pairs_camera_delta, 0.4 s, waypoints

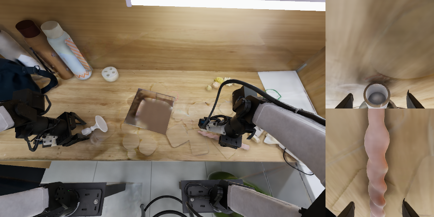R 246 119 533, 6 48 88, 32 -84 44, 54. L -315 89 533, 36 25 90, -45 -80 40, 62. Camera 547, 2 -47 -88

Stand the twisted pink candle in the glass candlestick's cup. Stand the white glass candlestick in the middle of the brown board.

R: position x=+3 y=+7 z=+7 rotation rx=-0.8 ry=+0.2 rz=+0.7 grip=-1 | L: position x=+7 y=+4 z=+7 rotation rx=-0.6 ry=+0.4 rz=+0.9 grip=-1
